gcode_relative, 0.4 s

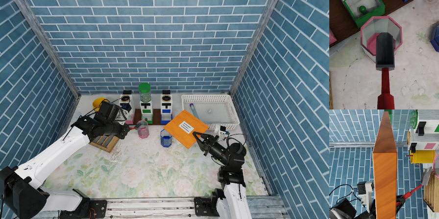R 249 -205 244, 71 71 1, 2 0 -100, 6. L 309 116 203, 48 -33 -81, -52 -85 4, 14. Camera -120 -62 867, 64 -1 -77, -1 -100 0

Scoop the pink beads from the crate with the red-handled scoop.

T1 G91 G1 X0.0 Y0.0 Z0.0 A0.0 B0.0 C0.0 S0.0
T2 G91 G1 X-0.3 Y-0.3 Z-0.6 A-0.1 B0.0 C0.1 S0.0
